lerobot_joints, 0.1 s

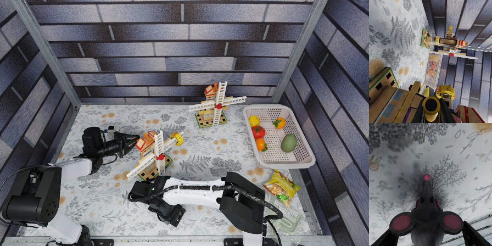R joints 71 106 74 -60 2 102, 111 3 43, 2 -4 -100, -51 -86 2, 77. L joints -4 93 41 30 50 -76, 391 147 144, 54 -81 -25, 20 -17 97, 18. Camera -120 -59 874, 64 0 -77, 0 -100 0
{"right_j1.pos": 71.3, "right_j2.pos": 105.9, "right_j3.pos": 74.3, "right_j4.pos": -59.6, "right_j5.pos": 2.2, "right_j6.pos": 101.9, "right_grip.pos": 83, "left_j1.pos": -4.1, "left_j2.pos": 93.2, "left_j3.pos": 41.1, "left_j4.pos": 29.6, "left_j5.pos": 49.8, "left_j6.pos": -76.3, "left_grip.pos": 19}

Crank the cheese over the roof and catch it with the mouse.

{"right_j1.pos": 71.8, "right_j2.pos": 105.9, "right_j3.pos": 73.9, "right_j4.pos": -58.1, "right_j5.pos": 2.4, "right_j6.pos": 102.0, "right_grip.pos": 81, "left_j1.pos": -4.1, "left_j2.pos": 93.2, "left_j3.pos": 41.1, "left_j4.pos": 29.6, "left_j5.pos": 49.8, "left_j6.pos": -76.3, "left_grip.pos": 0}
